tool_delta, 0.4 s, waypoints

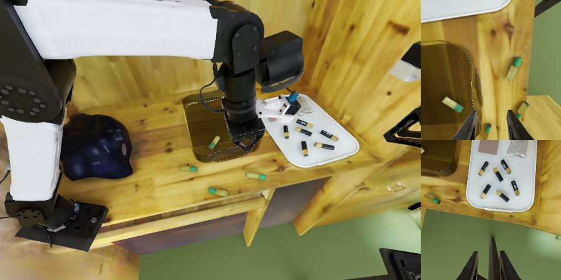R 303 243 206, -17 87 46, 94 0 35, 26. L 57 327 278, 13 99 5, 14 3 -99, 36. Camera 439, -6 75 66, 100 7 0

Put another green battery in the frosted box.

R500500500500500500501 L514535524493500529501
